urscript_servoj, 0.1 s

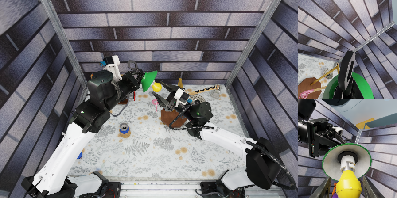R joints 39 85 57 63 -23 -8, 294 19 447, 33 79 52, 77 -55 33, 53. L joints -33 71 95 -27 1 -48, 320 95 506, 83 -55 -6, -33 -58 74, 13. Camera -120 59 893, 63 0 -78, 0 -100 0
servoj([0.6878, 1.4888, 0.9926, 1.0973, -0.4097, -0.1411]) # right
rq_move(111) # right
servoj([-0.5711, 1.2446, 1.6627, -0.4679, 0.0167, -0.8399]) # left
rq_move(219) # left

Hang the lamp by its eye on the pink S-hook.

servoj([0.6649, 1.4419, 0.9035, 1.1462, -0.4342, -0.1222]) # right
rq_move(109) # right
servoj([-0.5783, 1.2413, 1.6531, -0.4629, 0.0133, -0.8263]) # left
rq_move(255) # left
